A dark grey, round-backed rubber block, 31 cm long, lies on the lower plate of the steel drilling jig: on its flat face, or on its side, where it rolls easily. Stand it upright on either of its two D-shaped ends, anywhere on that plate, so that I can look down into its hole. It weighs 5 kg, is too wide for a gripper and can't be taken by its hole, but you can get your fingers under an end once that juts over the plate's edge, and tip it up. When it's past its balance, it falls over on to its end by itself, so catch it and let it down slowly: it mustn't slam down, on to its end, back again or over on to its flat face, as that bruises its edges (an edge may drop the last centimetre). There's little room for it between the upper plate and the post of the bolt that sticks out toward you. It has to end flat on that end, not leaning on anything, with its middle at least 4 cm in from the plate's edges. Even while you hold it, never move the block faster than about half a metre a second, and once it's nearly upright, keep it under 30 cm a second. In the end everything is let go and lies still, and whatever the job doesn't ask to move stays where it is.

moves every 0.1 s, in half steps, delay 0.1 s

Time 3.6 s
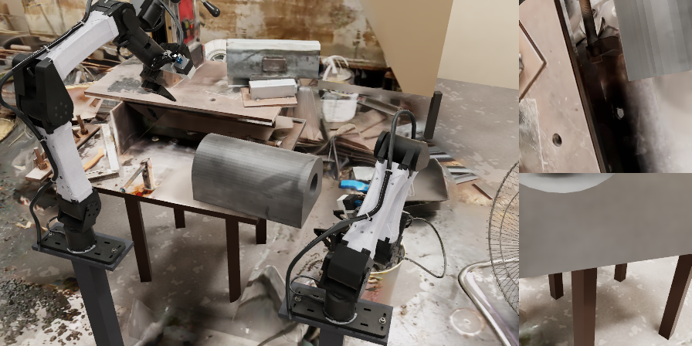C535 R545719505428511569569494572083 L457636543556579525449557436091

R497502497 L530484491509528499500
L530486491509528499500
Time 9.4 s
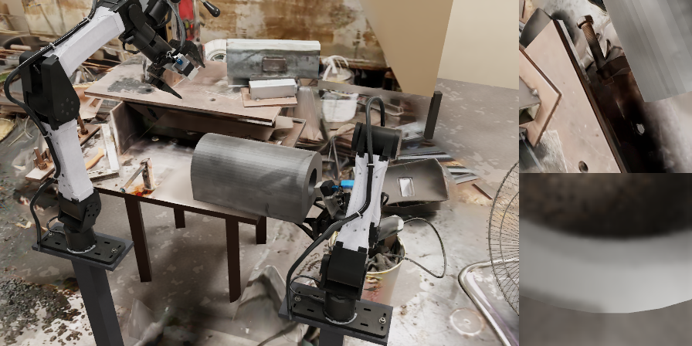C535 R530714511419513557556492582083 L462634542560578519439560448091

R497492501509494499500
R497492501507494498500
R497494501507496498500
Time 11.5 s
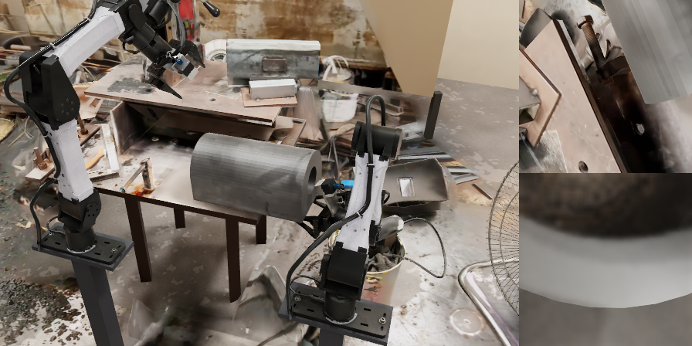C535 R530711511418512555555492583083 L462634542560578519439560448091

R489452488
R488458485496500501500
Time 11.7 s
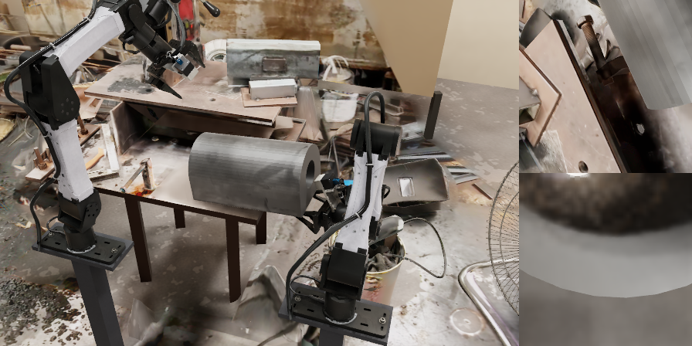C535 R530706511417511555554489583083 L462634542560578519439560448091

R487464483491500501500
R486468480491502501500
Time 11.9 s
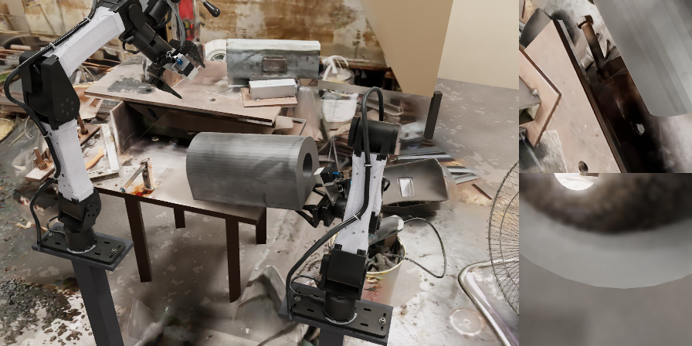C535 R529701511417512555554491583083 L462634542560578519439560448091

R484468480494502500500
R483468481491502501500
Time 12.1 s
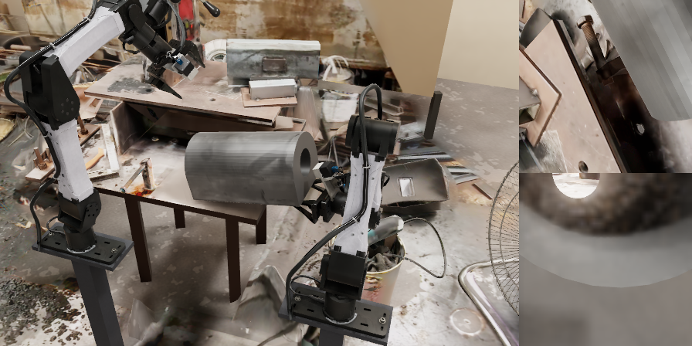C535 R528698510418512556555490583083 L462634542560578519439560448091

R482470483489502501500
R482472485488502498500
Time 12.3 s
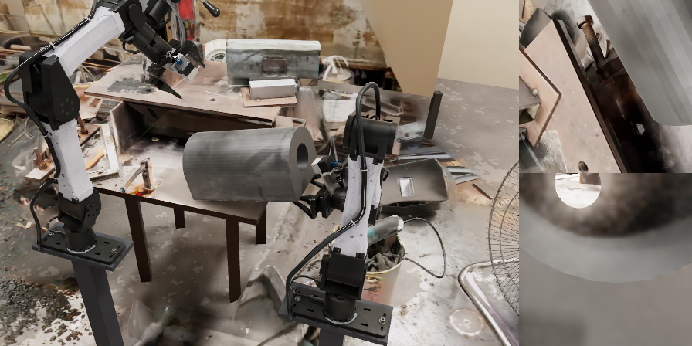C535 R527693510418513556555491583083 L462634542560578519439560448091

R480476485489502496500
R479480486489502494500
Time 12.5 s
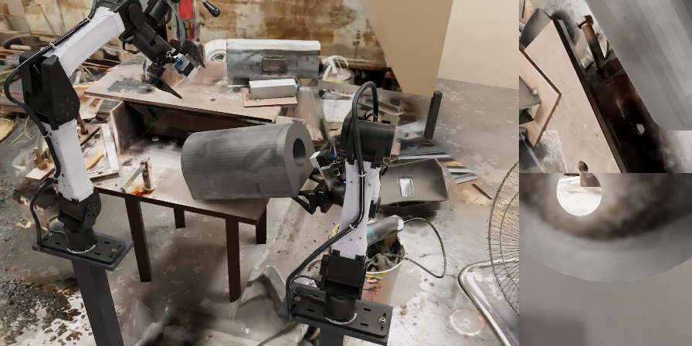C535 R526690509419516556556492583083 L462634542560578519439560448091

R481484489489502496500
R481488493487500495500
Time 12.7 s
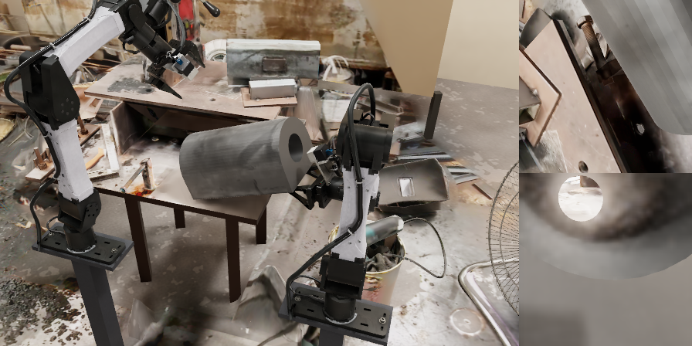C535 R525686509420518557556492582083 L462634542560578519439560448091

R482490498487500495500
R487498502491498497500
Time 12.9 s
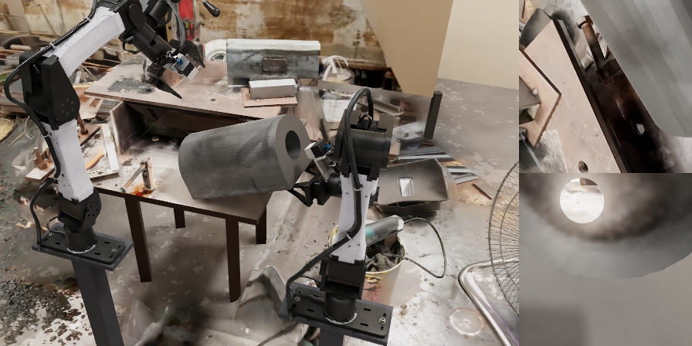C535 R525685508421522558558493581083 L462634542560578519439560448091

R487500506494496500500
R489504509495494502500
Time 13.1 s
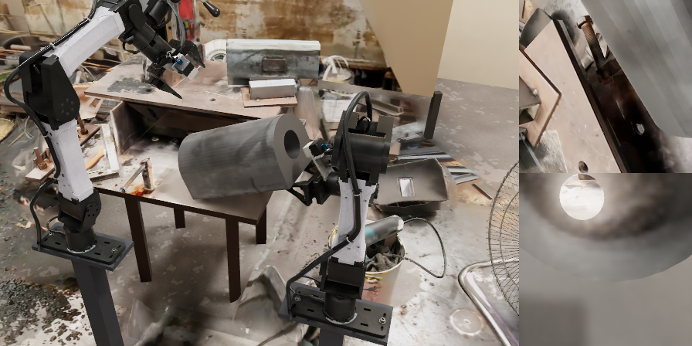C535 R524685507422523558558492581083 L462634542560578519439560448091

R489504509494494504500
R489504509494494504500
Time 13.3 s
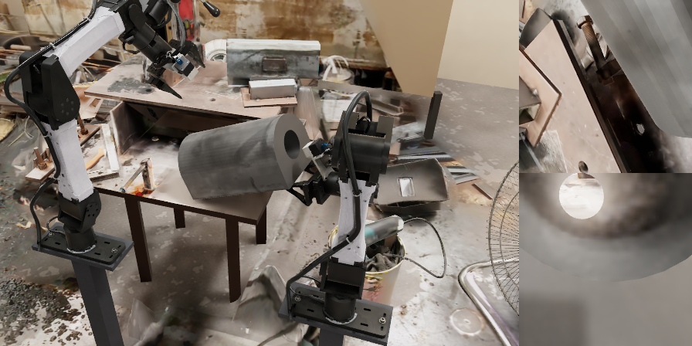C535 R524685507422523558558492581083 L462634542560578519439560448091

R489504509494494504500
R489504509494494504500
R489504509494494504500
R489504509494494504500
R489504509494494504500
R489504509494494504500
R489504509494494504500
R489504509494494504500
R484494509493494502500 L503500499
R479484512490494499500 L504498499
R473470518491494497500 L507498498
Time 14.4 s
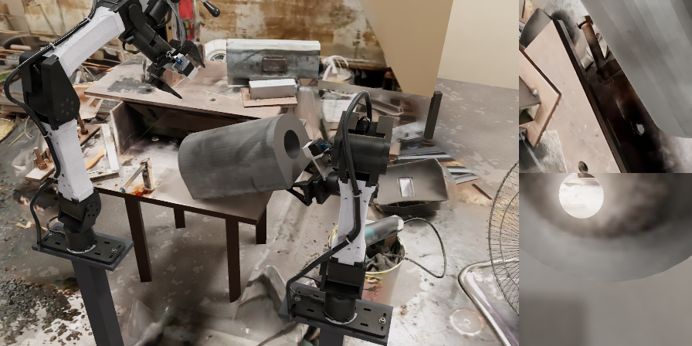C535 R524684507422525558558492581083 L463634541560578519439560448091

R468464521489494494500 L507498498
R465464522489494494500 L507498498
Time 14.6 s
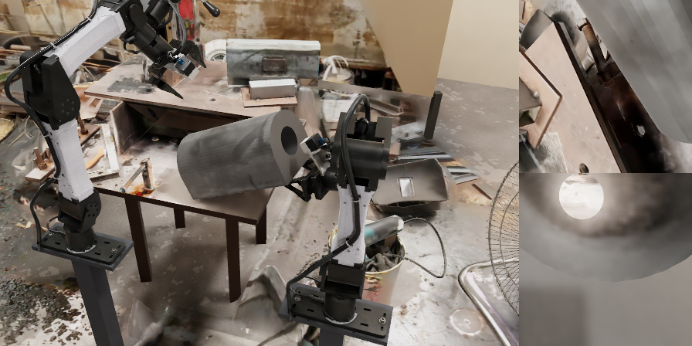C535 R523680508423528557558492581083 L463634541560578519439560448091

R464466526489494494500 L506498500502500501500
R471482522491494497500 L504498501
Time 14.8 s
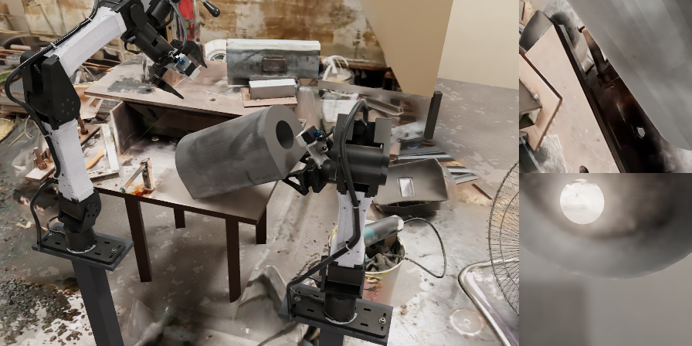C535 R521676509423530557557491582083 L464634541560578519439560448091

R474490521489496496500 L504498501
R476498519484498497500 L504498501
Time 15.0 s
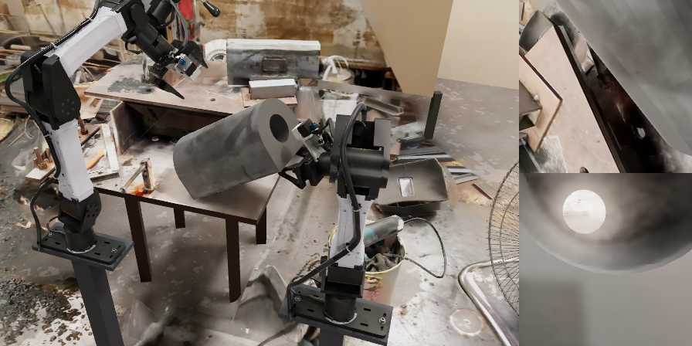C535 R519674510423530556555489583083 L464634541560578519438559448091

R476500521482500496500 L506498502
R478504520486498497500 L503496503
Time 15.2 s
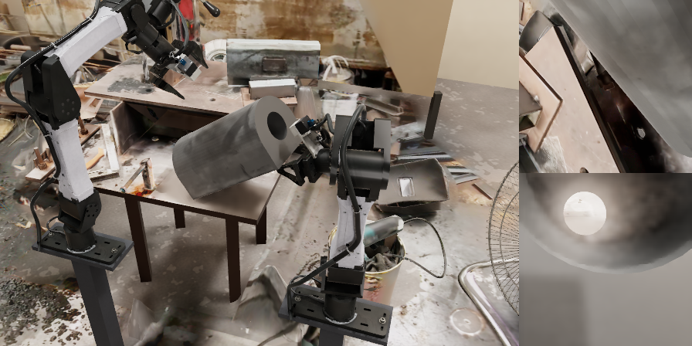C535 R518672510423532555555490583083 L464634541559578519438559448091

R478508520486498497500 L503496503
R481512519482500496500 L504496501503502499500
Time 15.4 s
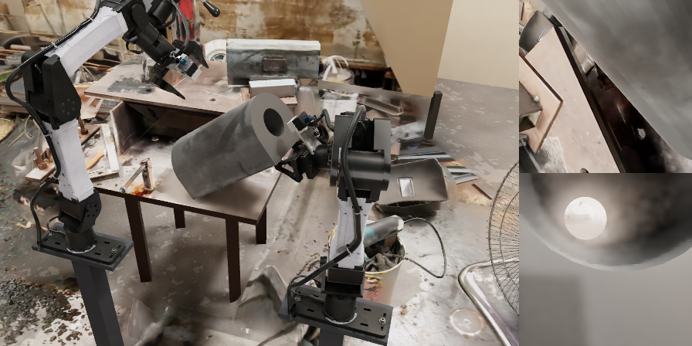C535 R517670511423532555554488583083 L465634541560578519438559448091

R483516519480502495500 L504498501
R483516519480502495500 L504498501
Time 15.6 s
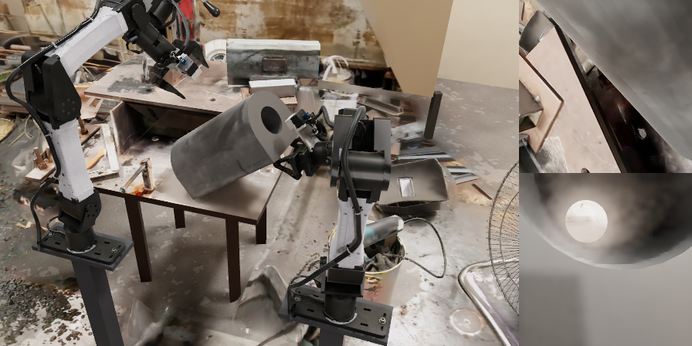C535 R516669512423533554554488583083 L465634541560578519438559448091

R481516519480502495500 L504498501
R485522518480504495500 L504498501
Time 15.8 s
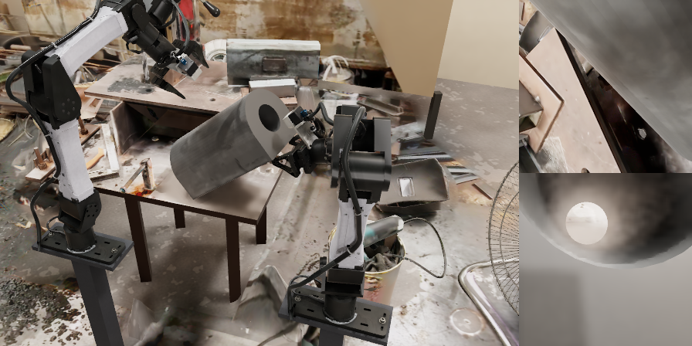C535 R515668512423534554553487584083 L465634541560578519438559449091

R488528515480504497500 L504498501
R493532514479504499500 L504498501
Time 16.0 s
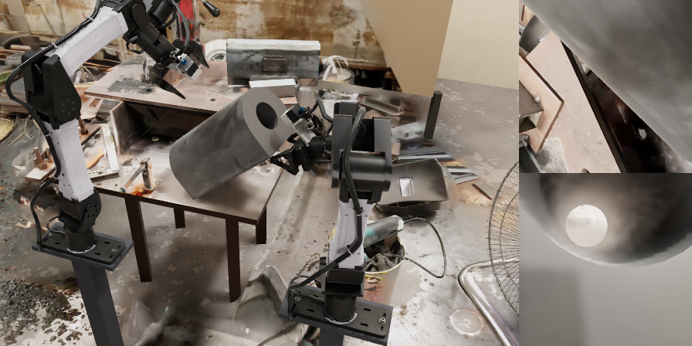C535 R514667512423535554553486584083 L465634541560578519438560449091

R494534513479504499500
R494534513479504499500
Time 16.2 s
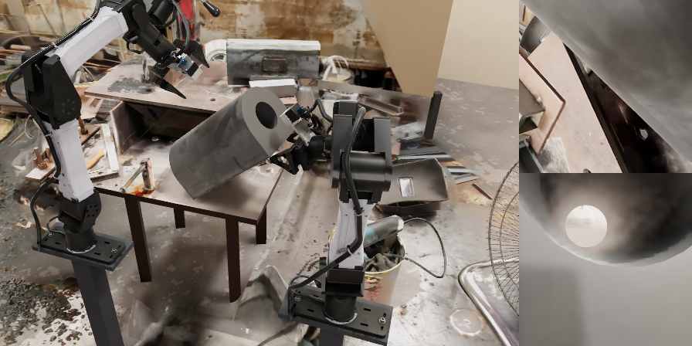C535 R514667512423535554553486584083 L465634541560578519438560449091

R494534513479504499500
R495534513481504500500
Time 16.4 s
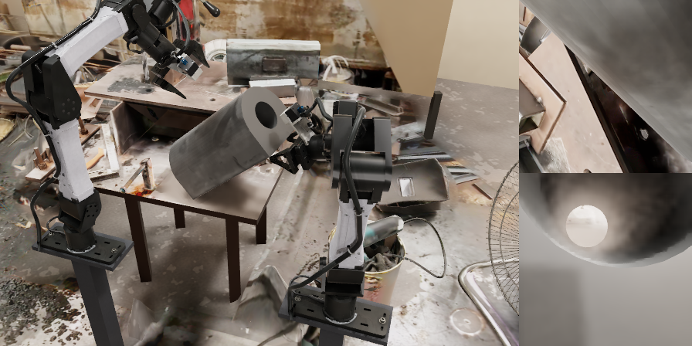C535 R514666513423535554553486584083 L465634541560578519438560449091

R498538512481504500500
R499538510481504500500
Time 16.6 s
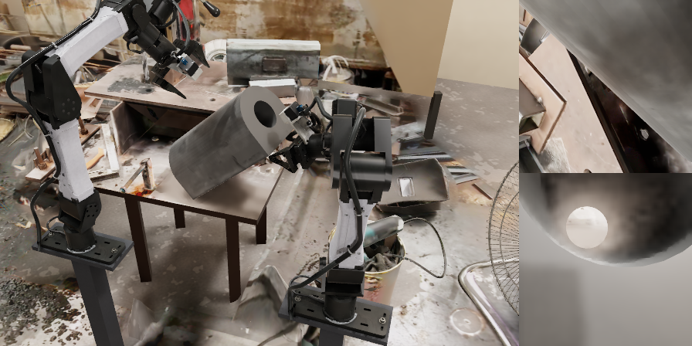C535 R514666513423536554553487584083 L465634541560578519438560449091

R499540510481504500500
R499540510481504500500
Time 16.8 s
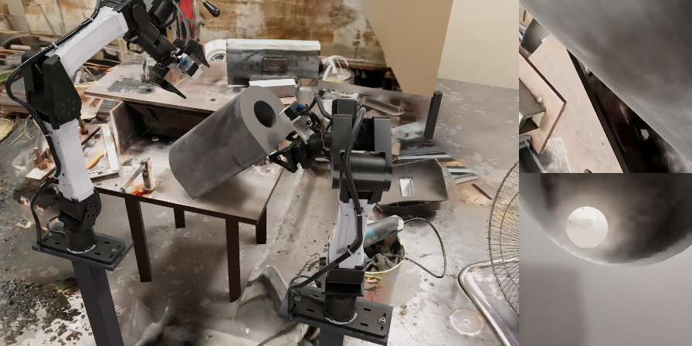C535 R514666513423536553553487584083 L465634541560578519438560449091

R499540510483504500500
R501540511483504500500
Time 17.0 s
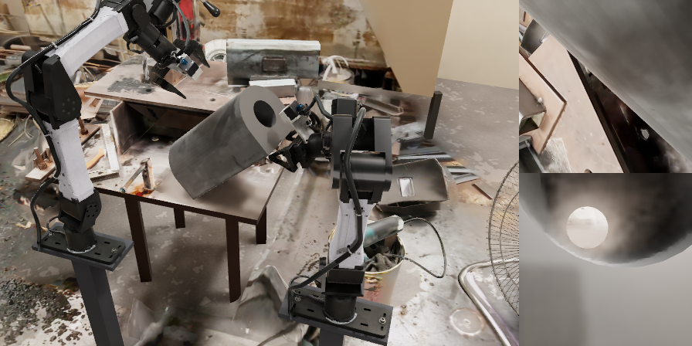C535 R514666513423536553553487584083 L465634541560578519438560449091

R501540509483504500500
R500500500500500500500
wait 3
R492508506503506497500
R484514509509512493500
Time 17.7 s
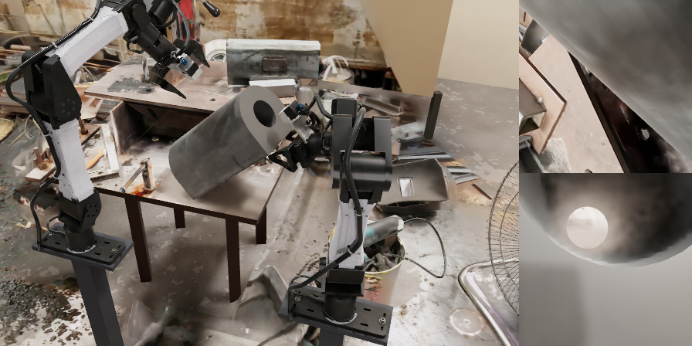C535 R513665513424536554552486584083 L465634541560578519438560450091

R485516507506514494500
R494526504496520494500
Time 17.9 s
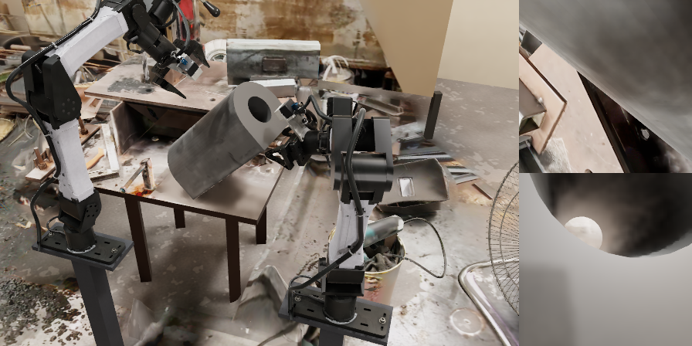C535 R510662515424532557551476582083 L465634541560578519438560450091

R501540503487524495500
R504548506483526494500
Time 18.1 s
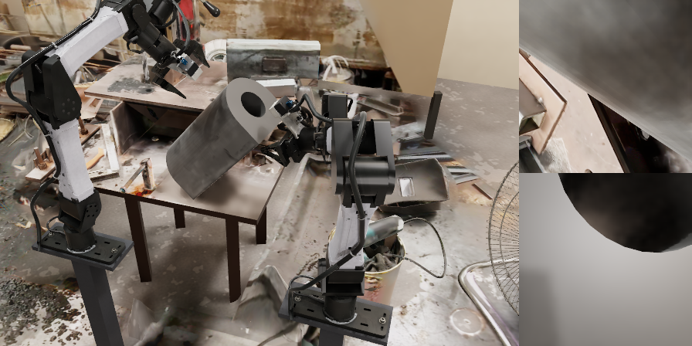C535 R508660515425531559553473581083 L465634541560578519438560450091

R504546508478528497500
R501544509473530499500
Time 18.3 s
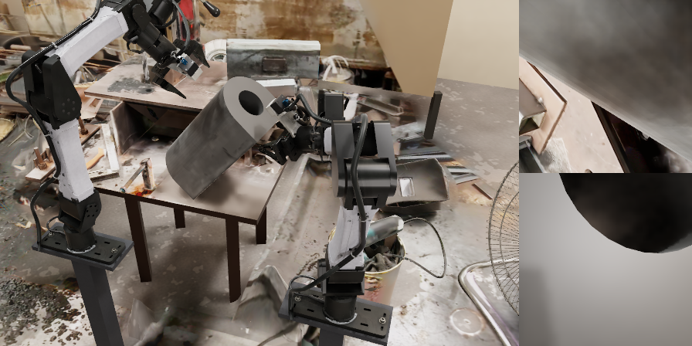C535 R507659515428532561555472579083 L465634541560578519438560450091

R506546508473526499500
R511548506475520500500
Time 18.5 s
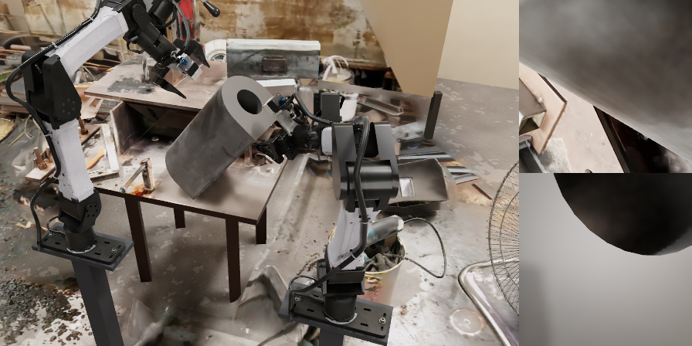C535 R506659516430533564558473577083 L465634541560578519438560450091

R513550505477516500500
R513550506477514500500
